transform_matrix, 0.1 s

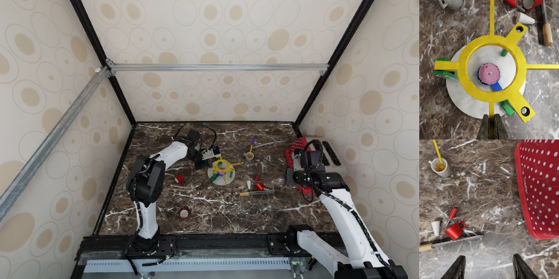R 238 -311 189, 53 -6 -85, -11 -99 0, 51. L 348 45 95, -1 -65 -76, -99 -9 8, 5. Camera -120 66 885, 63 -2 -77, -2 -100 1
right matrix: 0.842 -0.112 0.527 0.238 -0.093 -0.994 -0.064 -0.311 0.531 0.005 -0.847 0.189; gripper: 0.051
left matrix: 0.121 -0.993 -0.006 0.348 -0.759 -0.088 -0.645 0.045 0.640 0.082 -0.764 0.095; gripper: 0.005

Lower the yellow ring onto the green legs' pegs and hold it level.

right matrix: 0.843 -0.112 0.526 0.238 -0.092 -0.994 -0.063 -0.310 0.530 0.005 -0.848 0.189; gripper: 0.050
left matrix: 0.123 -0.992 -0.006 0.352 -0.759 -0.090 -0.645 0.046 0.640 0.084 -0.764 0.094; gripper: 0.000
